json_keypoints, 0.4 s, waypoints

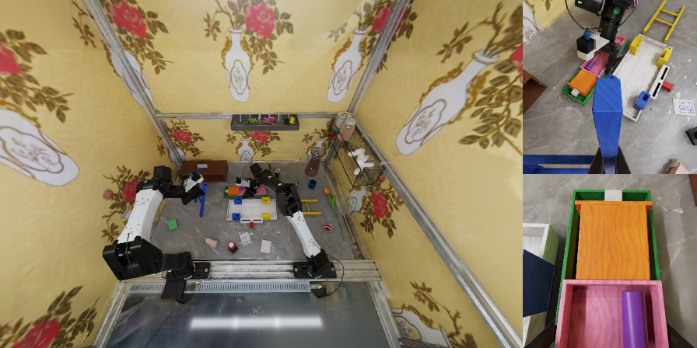R 455 64 23, -2 66 -75, 100 3 -1, 78. L 293 245 253, 38 -63 -67, -85 -52 0, 10. Camera -134 -53 893, 65 0 -76, 0 -100 -1
{"right": {"points": [457.6, -15.5, 112.1, 405.9, 63.0, 22.8, 504.0, 65.5, 22.2]}, "left": {"points": [246.5, 321.0, 333.5, 280.0, 237.4, 252.8, 305.2, 252.8, 252.7]}}

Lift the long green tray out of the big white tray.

{"right": {"points": [458.8, -15.7, 113.0, 399.3, 62.6, 23.8, 513.1, 65.5, 23.0]}, "left": {"points": [246.6, 321.0, 333.7, 284.2, 239.9, 253.1, 301.3, 250.3, 253.0]}}
